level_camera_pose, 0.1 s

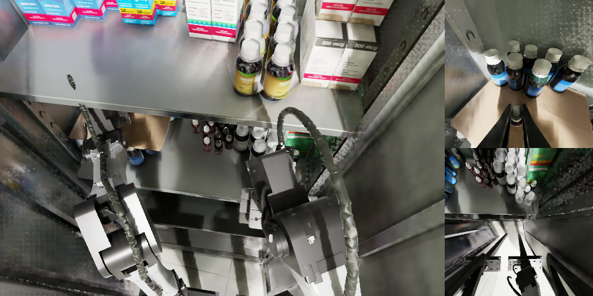R 105 549 184, 9 89 44, 99 -3 -13, 93. L -324 651 515, -28 45 85, 95 -1 32, 18. Camera 843, 0 87 50, 100 0 0
R526637296509589544599497487093 L419663379472545585595499532018

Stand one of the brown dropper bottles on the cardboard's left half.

L406661384467543584593500537011
